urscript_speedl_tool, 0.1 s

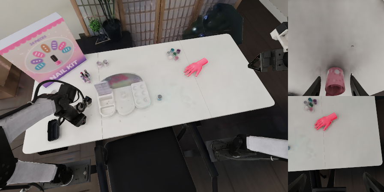R 443 398 321, -7 87 48, 99 1 12, 92. L -343 702 192, -1 100 -2, 85 0 -53, 47. Camera 724, 0 90 43, 100 0 0

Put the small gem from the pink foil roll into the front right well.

speedl(in_tool([0.000, 0.000, 0.000, 0.00, 0.00, 0.00]), a=5) # right
rq_move(0) # right
speedl(in_tool([0.146, 0.015, -0.027, 0.05, 0.11, 0.71]), a=5) # left
rq_move(138) # left
